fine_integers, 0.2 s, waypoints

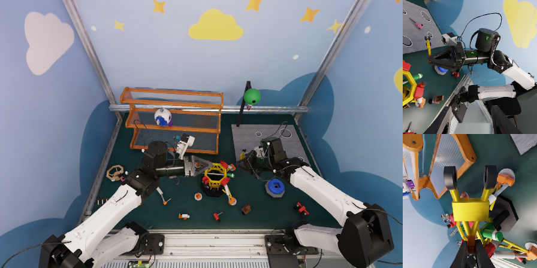R 282 -108 172, 40 63 -67, -44 -51 -74, 8. L 197 42 306, 20 -96 -18, -44 -25 86, 49. Camera -138 74 882, 64 -2 -77, 0 -100 2
28194,-10766,17213,-21926,7581,-2348,792,19690,4181,30625,17562,-2684,5158,4908

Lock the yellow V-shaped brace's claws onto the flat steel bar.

24876,-7263,24498,-19410,3914,-3359,0,19811,3526,34894,16534,-2163,4490,5014
